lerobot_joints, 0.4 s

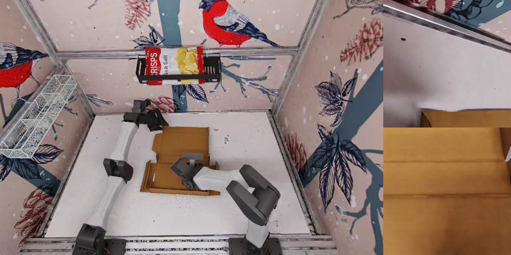R joints 50 102 56 -18 30 46, 282 -65 15, 63 -4 -78, -7 -100 -1, 41. L joints -10 181 195 -61 27 -32, 600 98 42, 52 -55 -65, -1 -77 64, 54. Camera -127 -76 887, 65 1 -76, 0 -100 -2
{"right_j1.pos": 49.6, "right_j2.pos": 102.1, "right_j3.pos": 56.2, "right_j4.pos": -18.0, "right_j5.pos": 30.2, "right_j6.pos": 46.2, "right_grip.pos": 56, "left_j1.pos": -10.2, "left_j2.pos": 181.0, "left_j3.pos": 194.9, "left_j4.pos": -60.9, "left_j5.pos": 26.7, "left_j6.pos": -31.9, "left_grip.pos": 72}

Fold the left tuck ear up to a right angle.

{"right_j1.pos": 49.3, "right_j2.pos": 102.5, "right_j3.pos": 55.8, "right_j4.pos": -19.4, "right_j5.pos": 29.3, "right_j6.pos": 46.3, "right_grip.pos": 56, "left_j1.pos": -10.0, "left_j2.pos": 181.1, "left_j3.pos": 195.9, "left_j4.pos": -60.2, "left_j5.pos": 27.0, "left_j6.pos": -32.0, "left_grip.pos": 73}
